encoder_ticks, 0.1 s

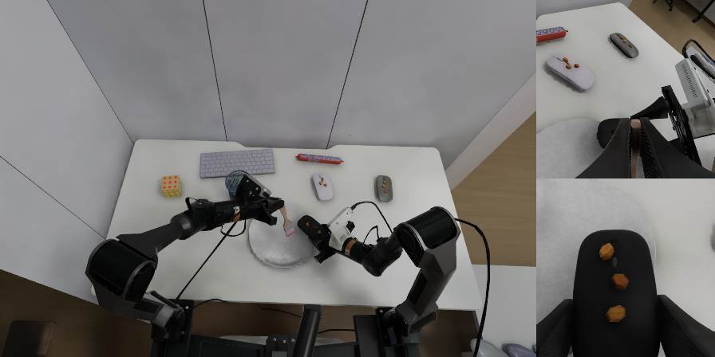R joints 25 107 -13 -18 -52 -2, 254 -113 61, 55 56 -62, 71 -70 -1, 56. L joints -26 86 -38 70 -36 -75, 284 20 220, 37 -83 -42, -71 -54 45, 5. Camera -109 46 1029, 50 1 -86, 2 -100 0
2337,3264,1896,1848,1453,2027,56,1749,3029,1613,2841,1634,1191,5

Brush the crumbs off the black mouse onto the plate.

2376,3263,1882,1799,1467,2026,15,1749,3029,1613,2841,1634,1191,0
